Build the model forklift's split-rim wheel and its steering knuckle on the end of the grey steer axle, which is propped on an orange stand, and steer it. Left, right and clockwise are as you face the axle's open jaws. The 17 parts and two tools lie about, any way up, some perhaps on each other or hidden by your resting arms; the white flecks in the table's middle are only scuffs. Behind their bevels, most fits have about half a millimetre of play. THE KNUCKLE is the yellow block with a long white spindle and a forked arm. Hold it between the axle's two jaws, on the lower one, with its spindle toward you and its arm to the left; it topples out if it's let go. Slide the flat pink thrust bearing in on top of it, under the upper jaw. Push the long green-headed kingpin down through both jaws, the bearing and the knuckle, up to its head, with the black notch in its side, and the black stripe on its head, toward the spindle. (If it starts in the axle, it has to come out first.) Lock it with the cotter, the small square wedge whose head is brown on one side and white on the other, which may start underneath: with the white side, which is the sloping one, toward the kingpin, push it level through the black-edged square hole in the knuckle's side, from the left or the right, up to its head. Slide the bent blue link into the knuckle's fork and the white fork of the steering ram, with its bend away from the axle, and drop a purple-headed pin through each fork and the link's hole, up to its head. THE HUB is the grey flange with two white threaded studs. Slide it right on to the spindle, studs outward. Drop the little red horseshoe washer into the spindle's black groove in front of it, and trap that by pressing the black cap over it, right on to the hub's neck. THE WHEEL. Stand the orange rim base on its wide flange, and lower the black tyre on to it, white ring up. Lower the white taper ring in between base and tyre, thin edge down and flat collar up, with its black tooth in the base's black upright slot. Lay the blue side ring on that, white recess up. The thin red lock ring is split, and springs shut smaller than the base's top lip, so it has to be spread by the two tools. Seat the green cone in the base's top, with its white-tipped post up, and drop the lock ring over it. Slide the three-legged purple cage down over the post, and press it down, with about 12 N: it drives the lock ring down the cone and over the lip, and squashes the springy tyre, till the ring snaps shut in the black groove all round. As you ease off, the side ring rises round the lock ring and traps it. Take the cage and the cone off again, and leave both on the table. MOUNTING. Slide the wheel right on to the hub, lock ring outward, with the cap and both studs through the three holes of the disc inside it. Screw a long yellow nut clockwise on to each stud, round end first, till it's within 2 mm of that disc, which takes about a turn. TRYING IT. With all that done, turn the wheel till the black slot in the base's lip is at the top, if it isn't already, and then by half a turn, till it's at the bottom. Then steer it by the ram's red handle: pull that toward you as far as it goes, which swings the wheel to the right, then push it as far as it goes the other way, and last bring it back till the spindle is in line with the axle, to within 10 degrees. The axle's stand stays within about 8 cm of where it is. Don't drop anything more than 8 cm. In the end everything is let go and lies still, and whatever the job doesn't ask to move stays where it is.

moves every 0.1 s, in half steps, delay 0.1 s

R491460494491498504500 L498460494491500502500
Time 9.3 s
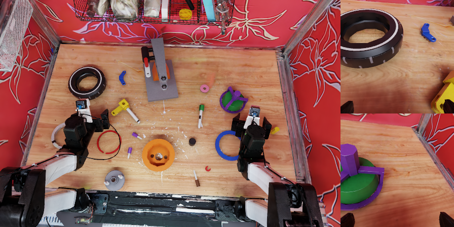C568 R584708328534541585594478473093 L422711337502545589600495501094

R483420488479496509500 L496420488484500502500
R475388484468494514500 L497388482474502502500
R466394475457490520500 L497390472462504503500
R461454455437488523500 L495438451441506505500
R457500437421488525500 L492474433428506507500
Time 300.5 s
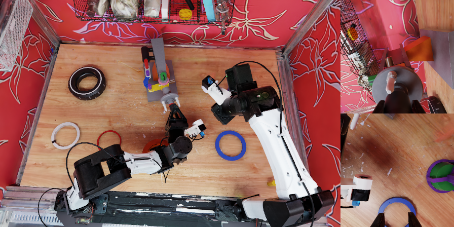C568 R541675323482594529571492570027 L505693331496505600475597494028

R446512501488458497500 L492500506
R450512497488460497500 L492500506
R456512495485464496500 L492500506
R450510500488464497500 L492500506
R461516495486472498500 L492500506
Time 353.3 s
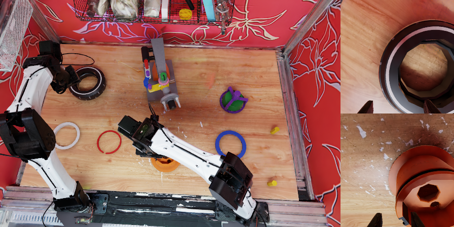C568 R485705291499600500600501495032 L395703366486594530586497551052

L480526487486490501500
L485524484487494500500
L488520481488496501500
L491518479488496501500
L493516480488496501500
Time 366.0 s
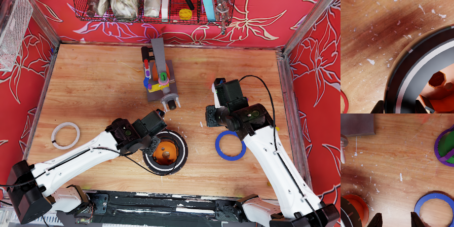C568 R538678319485590540599510513033 L483698300515596525585501447030

L500522500
L500526500
L500520500
L501520502
L502518503
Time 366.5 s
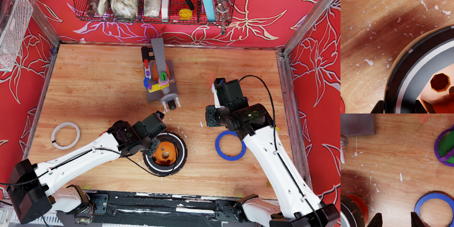C568 R538678319485590540599510513033 L482702299515596525585501447030

L501520502
L501522502
L501524502
L504522502
L504518502
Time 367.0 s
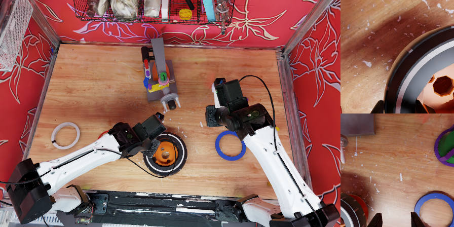C568 R538678319485590540599510513033 L482705299515596525585500447030

L504512502
L501512502
L501512502
L501512502
L501512502
L501510502
L500510500
L500506500
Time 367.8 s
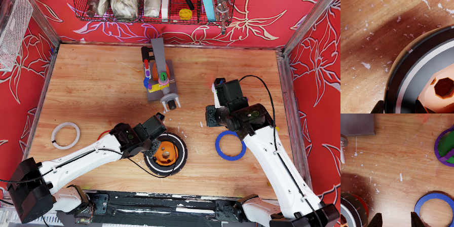C568 R538678319485590540599510513033 L483706300515596525585501447030

hold
hold
L499500498501500502514
L500500500501500502511
L500500500501500502509
hold
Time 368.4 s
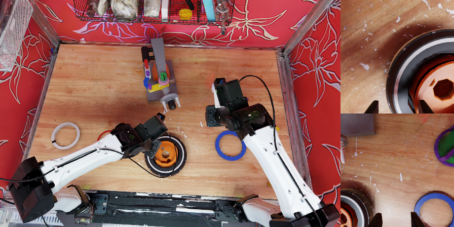C568 R538678319485590540599510513033 L483707300515596525585500447041

L494500499
L494502499
L496500498
L496500498
L498502497
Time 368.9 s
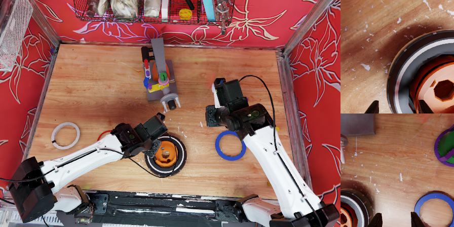C568 R538678319485590540599510513033 L483707300515595526585501448040

L498500497
L498502497
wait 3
L500480500
L500460500
L501440502
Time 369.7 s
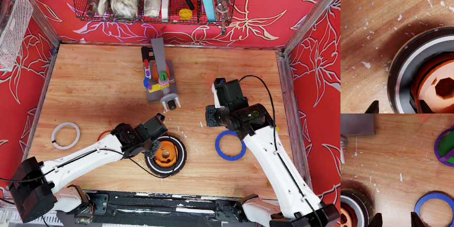C568 R538678319485590540599510513033 L482706299513596525585502447040

L502428503
L499448498
L495468496
L492484496
L495484496
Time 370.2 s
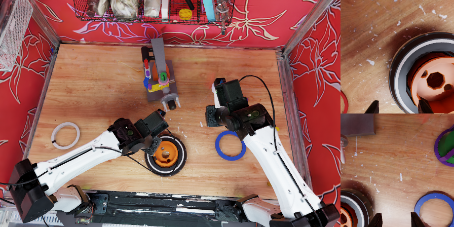C568 R538678319485590540599510513033 L483699300513596525585502447040

L500484500
L501484502
L502482503
L502484503
L502488503
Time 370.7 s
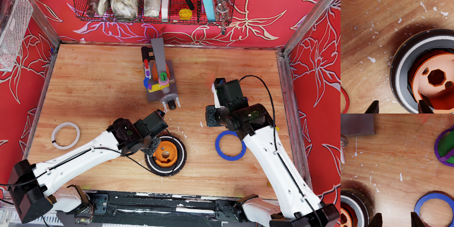C568 R538678319485590540599510513033 L483698299513596524585502447040

L501494502
hold
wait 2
L472506506499494498500
L443512511499488498500
L418520512498482501500
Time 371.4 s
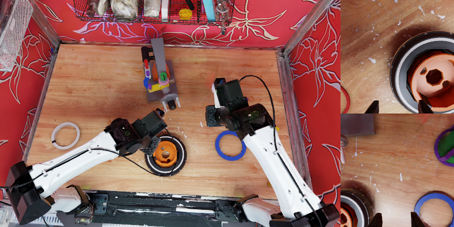C568 R538678319485590540599510513033 L481696300514596526586501448040

L436522506498486501500
L442526506497490500500
L435530507497488500500
L420532510497486500500
L416530509497484500493
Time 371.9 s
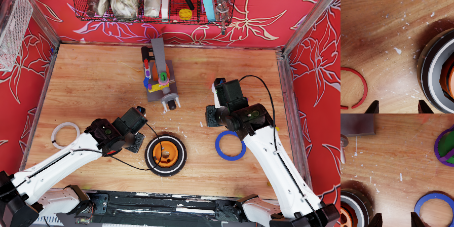C568 R538678319485590540599510513033 L466699302510596527591502459040

L420528508499486498493
L423530508499488498500
L420530508499488498500
L422532509499488498500
L422532509497488500500
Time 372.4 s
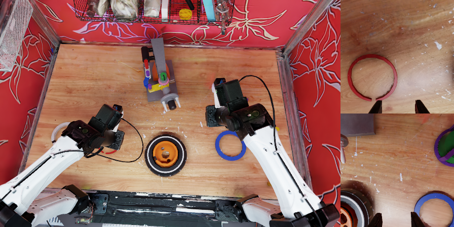C568 R538678319485590540599510513033 L448702305506596529596502473034

L423532508496490498500
L422532509498490497500
L423530508498490497500
L425530507499492498500
L426530508500492497500
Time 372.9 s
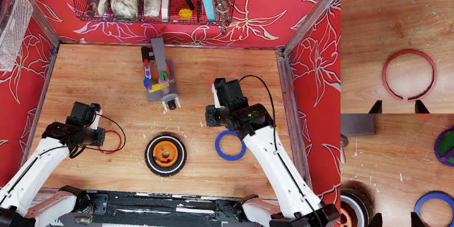C568 R538678319485590540599510513033 L430706307501596529599503487034

L428530507500492497500
L432530509499494496500
L440528510499496496500
L452528509499498496500
L464530505498500497500
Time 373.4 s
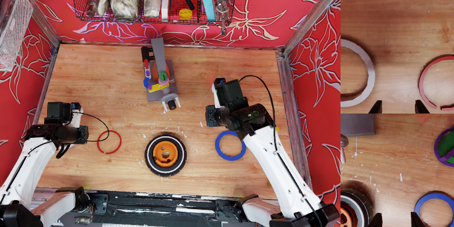C568 R538678319485590540599510513033 L413708310498595530600503499034

L474530502496500495500
L478528501
L483528501496500495500
L486526501
L488524501
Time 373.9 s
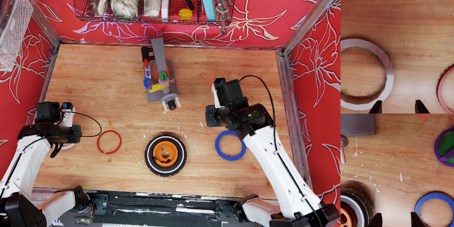C568 R538678319485590540599510513033 L406710311496595530600503502034

L490526500496500495500
L490524500496500495500
L490524500496500495500
L494522499498500494500
L500520500498502494500
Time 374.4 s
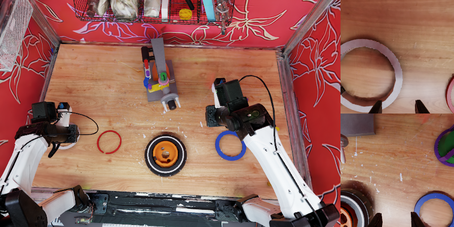C568 R538678319485590540599510513033 L403711311496595530600503504034

L506520501498502494500
L507520500498502494500
L506520498496502495500
L506520498495502494500
L506518498496502495500
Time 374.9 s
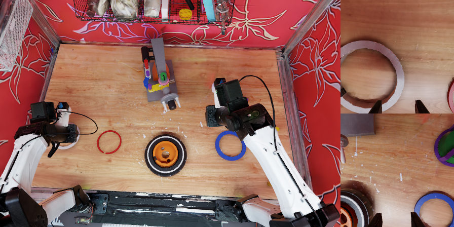C568 R538678319485590540599510513033 L403711311496595530600503504034

L505512496
L503506498
hold
hold
hold
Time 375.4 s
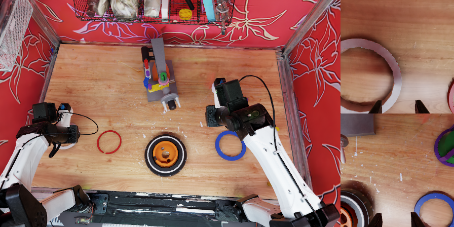C568 R538678319485590540599510513033 L403713311498596529600501503034

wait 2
L501514504
L503528508499502498500
L504534509
L503532510
L502524513
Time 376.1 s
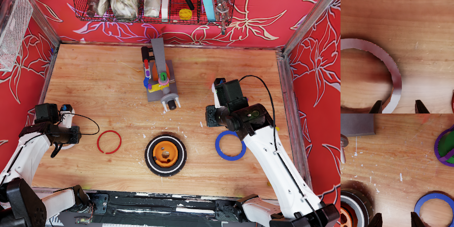C568 R538678319485590540599510513033 L404717311499596527600500503034

L502520513
L504518512
L503518510
L503518510
L502518509
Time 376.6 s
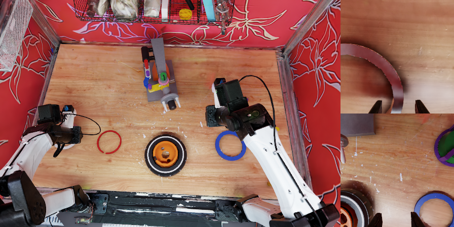C568 R538678319485590540599510513033 L403721313499596528600500503034

L503514508
L502508506
L504504505
L504502502
L504504499
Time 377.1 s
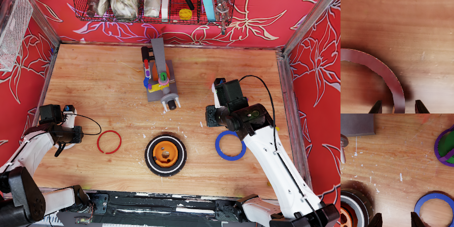C568 R538678319485590540599510513033 L403723314499596529600501503034

L504504499
L504504499
L503502500
hold
hold
L501500502500502500466
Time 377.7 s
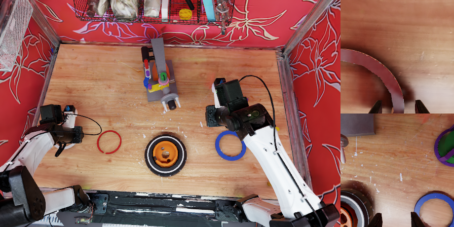C568 R538678319485590540599510513033 L403723313499596528600500502034

L501500502500500500466
L500500500500500500486
L500498500500500500489
L500498500500500500489
L500498500500500500489
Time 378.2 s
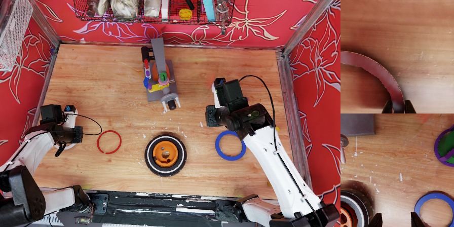C568 R538678319485590540599510513033 L404723313499596528600500502012

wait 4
R528496491500506497500 L504482499
R558494484502510496500 L510462497
R582490473502514493500 L515446496
R593488464504514492500 L528434497
R590486459504512489500 L540434493
R588492461502512489500 L548440484
R591496461500512487500 L556448478
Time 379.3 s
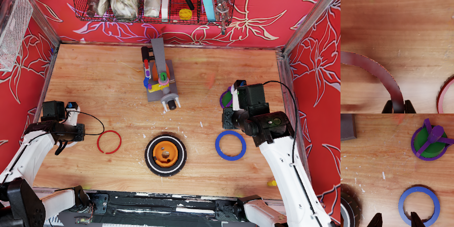C568 R553675316492589544600508502033 L410715313501596529600499498012

R591498461499512488500 L560452477498494501490
R588498461500510487500 L566454478498492501490
R585496460502510489500 L566458478500490503490
R583496460500508490500 L567460479500488503490
R582494463500508490500 L564462479501488504490
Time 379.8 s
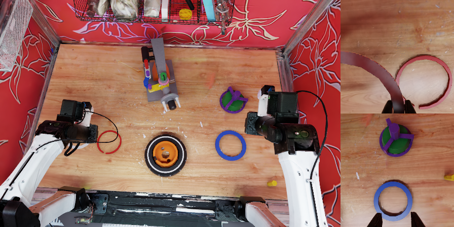C568 R573673310503588546599502489033 L426708309503596527600498494012

R549498473500502493500 L564464482502486503490
R518502481498496497500 L565464483502486503490
R496504488499492498500 L564466484502486503490
R493504490498492501500 L565470486502486503490
R493504490 L565476486501486504490
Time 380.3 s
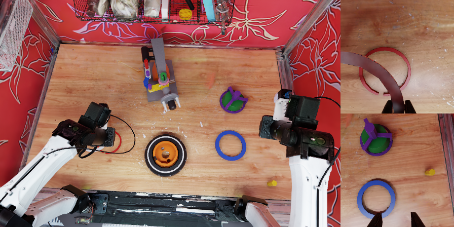C568 R582672307509588546599498484033 L444702305504596527600498493012

R493504490 L564480484501486504490
R494504492 L565480486502486506490
R495502494 L566480488504486505490
L566482490504486505490
L566484490504486505490
